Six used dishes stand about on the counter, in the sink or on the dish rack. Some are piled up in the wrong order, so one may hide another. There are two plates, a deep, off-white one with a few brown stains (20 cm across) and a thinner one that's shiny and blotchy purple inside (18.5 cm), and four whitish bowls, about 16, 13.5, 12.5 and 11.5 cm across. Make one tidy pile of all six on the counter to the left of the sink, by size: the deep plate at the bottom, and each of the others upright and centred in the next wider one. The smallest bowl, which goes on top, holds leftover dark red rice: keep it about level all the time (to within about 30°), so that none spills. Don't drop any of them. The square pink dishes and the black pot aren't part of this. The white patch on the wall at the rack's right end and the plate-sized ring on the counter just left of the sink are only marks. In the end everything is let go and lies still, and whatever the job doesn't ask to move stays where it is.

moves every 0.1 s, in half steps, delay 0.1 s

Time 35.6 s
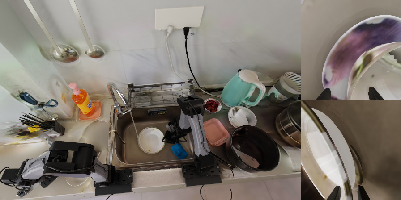C555 R514770348438579496579562495025 L365711287474594522431466563053

R503504525509502495500
R503506525509502495500
R503506525509502495500
R503504525509502495500
R503506525509500495500
R503506525509500495500
R503506525509502495500
R503506523509502495500
R504506521509502495500
R504506521509500495500
R504506521509500493500
R504506519509500493500
R504506519507502495500
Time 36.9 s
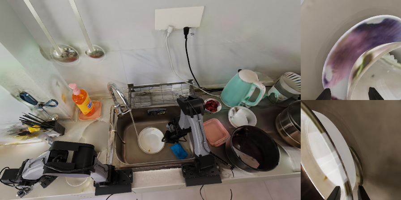C555 R514770349438579496579562495025 L365711287474594522431466563053

R504504521509502495500
R504504521509502495500
R504504521509500495500
R504504519509500495500
R504504519507500495500
R504504519507502495474 L502500500500500500460
R504504519507502495474 L500500500500500500460
R502504518509500495488 L500500500500500500466
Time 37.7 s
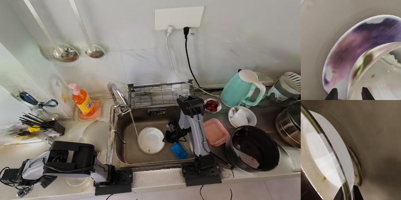C555 R514770349439579497580560495012 L365711287474594522431466563024

R498500518508500499489 L500500500500500500486
R498500518508498499489 L502500498498500498492
R498500518508498499490 L504502498498500498492
R498500518508498499490 L504502498498500498492
R498488518508498499490 L504482498
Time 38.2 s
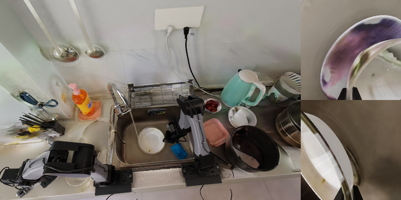C555 R515770349440580497580560494011 L364711287473594523431465563009

R498478518508498499490 L504464498
R498460518508498499490 L502434498
R496444520510498499490 L496406498
R491434525512498501490 L470392501501494508492
R483432526513498508490 L447390502504490515492
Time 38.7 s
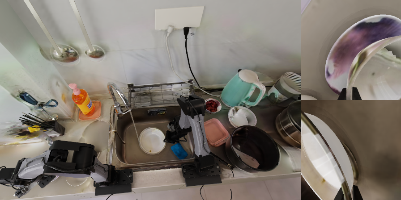C555 R516768348443582496582556493011 L364706287477595521429469563009

R479438526511496509490 L443404501504486517492
R477438526511498509490 L433420502506484515492
R475432523511498509490 L425438501506480515492
R475432521511498511490 L413454502506478515492
R475434521509498511490 L403462501506478517492
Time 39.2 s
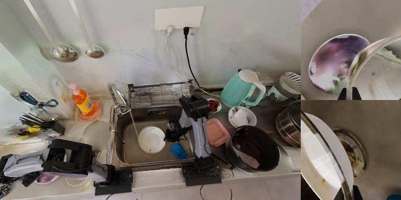C555 R516761348444583496583555494011 L353693286467592519426462556009

R477440522509498511490 L393458502506478521492
R479450522509498511490 L379456500505476525492
R480458520511498511490 L373456499505476527492
R482464520511498511490 L373458499503476527492
R481466522511498511490 L377468498503474525492
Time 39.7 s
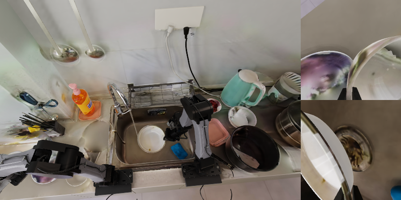C555 R515757347445583496583555494011 L338693285463591517420459544009

R479464528513498512490 L379476498503474523492
R478464532513498512490 L400490498502476514493
R478464532513498512490 L418502498503480510493
R478464532513498512490 L442492499501486510492
R478464534515498512490 L464492502501492508493
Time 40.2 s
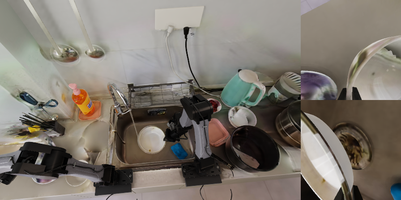C555 R515757346445583495583555493011 L324698284461591512414459532009

R478464534515498512490 L473488503501496506492
R478464534515498512490 L479490504501498506493
R478464534515498512490 L481494504500500504493
R478464534515498512490 L485496504500500502493
R478464534515498512490 L487496505
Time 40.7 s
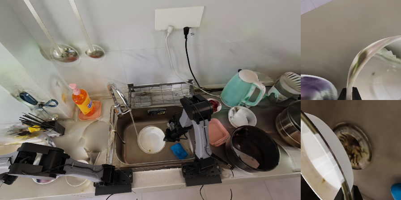C555 R515757346445583495583555493011 L324701284464592511412462529009

R480464534515498512490 L489498505500502500493
R480464532515498512490 L492498503
R480466530513498512490 L496502504500502498493
R483472524511500511490 L496498504
R483474522509500511490 L494496503
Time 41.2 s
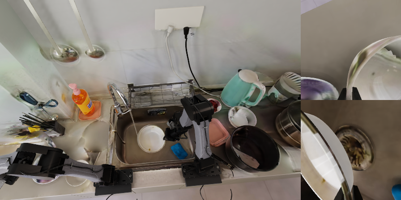C555 R515756347444583496583555494011 L324704284466593511411464529008

R483474522509498511490 L492492503
R483474522509498511490 L491492505
R483474522509498511490 L492490503
R483474522509498511490 L491490505
R483474524511498511490 L491490505
R483474524511498511490 L491490505
R483474524511498511490 L491490505
R483474524511498511490 L491490505
R483474524511498511490 L492490503
R483476522509498511490 L492490503
R486480518507498509490 L490488501
R488488513505500507490 L490488501
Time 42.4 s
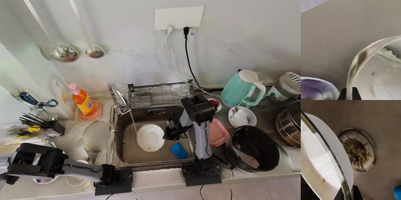C555 R514754349443582498582557495011 L324704284467594511411465529008

R491492511504500504490 L490488501
R491494511504500504490 L492488501
R493494511504500504490 L492488501
R493492511504500504490 L492490501
R493494511504500504490 L492488501
R493494511504500504490 L492490501
R493494511504500504490 L492488501
R491492511504500504490 L492488501
R491492511504500504490 L492488501
R493494511504500504490 L492490501
R493470511504500504490 L492498501500504504493
R491446509504500504490 L492508501499506506493
R482422500 L492514501497508506493
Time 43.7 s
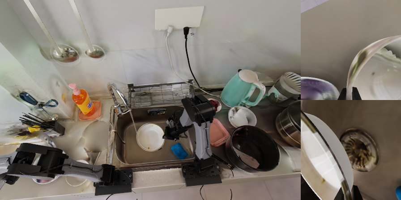C555 R513752349442581499581558496011 L324704284467594511411465529008

R473416487498502504490 L492520501497512506493
R470424466488502501490 L494524501497512506493
R468436450482504498490 L494526501497512506493
R468440446480508498490 L494526501497512508493
R465438452484510496490 L492524501497512508493
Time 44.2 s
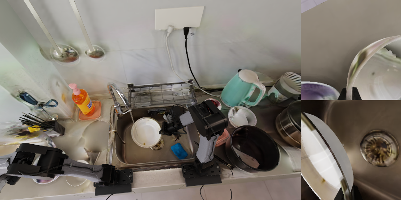C555 R506734349439579501579561500011 L324707284467594511412465533008

R478458467487510494490 L492518501499510508493
R475460475491512495490 L490516501499510508493
R470460478493514493490 L492518501499510508493
R458446479497512494490 L492522499497512508493
R465450492500512496490 L494520499497510508493
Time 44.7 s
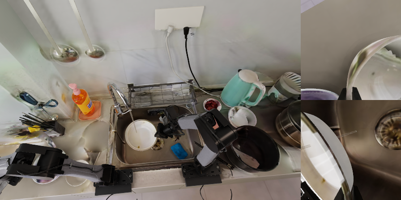C555 R499724340439579496579561494011 L324709284466593511414464536008

R460448501504514496490 L492514499499508506493
R451444508506516497490 L492508499499506506493
R439432509510516497490 L490506499499506506493
R444436518512514501490 L490506499499506506493
R439438523512516501490 L490506499499504506520
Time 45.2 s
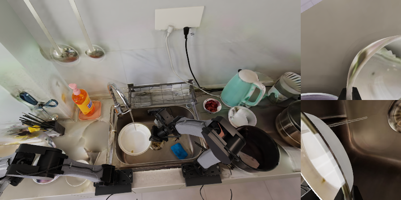C555 R491715331440580493580559491011 L325711284466593511415464538008

R435442523512518501490 L490504499501504506520
R423438517514516500490 L492504499501504506516
R412436516514516502490 L496506500
R407438519516518504490 L498508500
R405446523516520504490 L500508500
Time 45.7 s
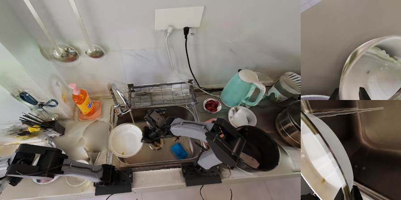C555 R479706326441580493580558489011 L323710284464593511416463539027

R404456525514520502490 L500508500
R404462527514520500490 L500508500
R400460531516520502490 L504492496
R394456532518520504490 L511476495
R392454532517520506490 L515462494
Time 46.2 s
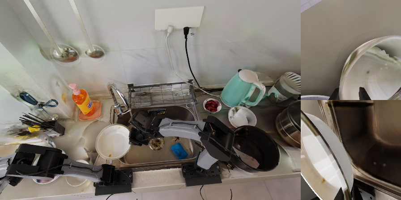C555 R464700321442581494581557487011 L323710284464593511416463539027

R389452535517520506490 L523448491502506502505
R391452538517518506490 L532432488504510504505
R391452540519518506490 L536416488505512507500
R392454546519516506490 L551416474511522511500
R394454550519514506490 L571428462517532512500
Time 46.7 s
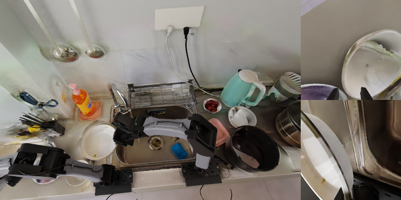C555 R447694319443582495581556485011 L326704284464592513418461542031

R397464556519514506490 L588454456523542513500
R398474561519512506490 L595476459525548511500
R408504562519510506490 L594490471527554513500
R414530561519510506490 L591496482528560517500
R433556557519508506490 L590496488530562522500
